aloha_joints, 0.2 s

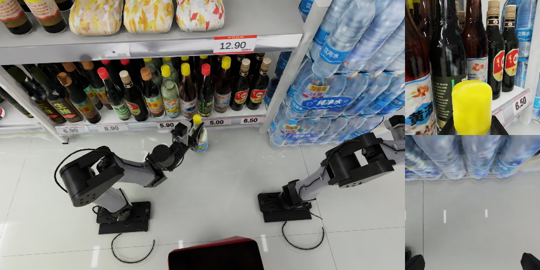R joints -85 92 93 -88 -27 -84, 103 -591 88, 46 1 -89, -1 -100 -2, 92. L joints -58 87 20 77 -19 2, 253 10 90, 77 -62 16, -63 -78 0, 31. Camera -168 22 787, 47 -3 -88, -7 -100 0
[-1.017, 1.525, 0.354, 1.345, -0.339, 0.036, 0.33, -1.489, 1.612, 1.616, -1.528, -0.467, -1.462, 1.00]

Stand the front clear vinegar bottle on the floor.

[-1.023, 1.525, 0.343, 1.339, -0.326, 0.038, 0.00, -1.489, 1.612, 1.616, -1.528, -0.467, -1.462, 1.00]
